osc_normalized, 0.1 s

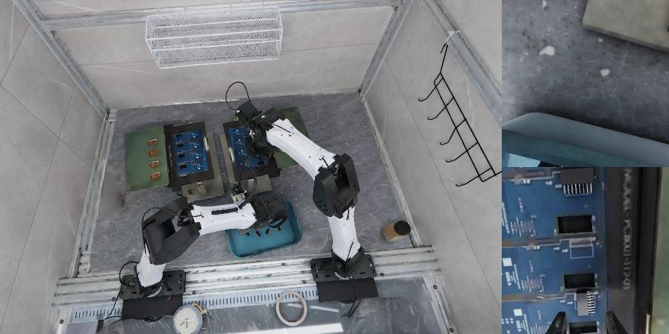R 383 -72 145, 23 1 -97, 10 -99 2, 27. L 187 -4 29, 33 17 -93, 42 -91 -2, 33. Camera -112 -12 973, 47 -2 -88, -8 -100 -1

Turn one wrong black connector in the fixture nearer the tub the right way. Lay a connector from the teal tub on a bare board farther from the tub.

[0.008, 0.001, -0.015, -0.001, -0.008, 0.009, 0.40, -0.001, 0.003, -0.016, 0.000, 0.000, 0.000, 0.29]
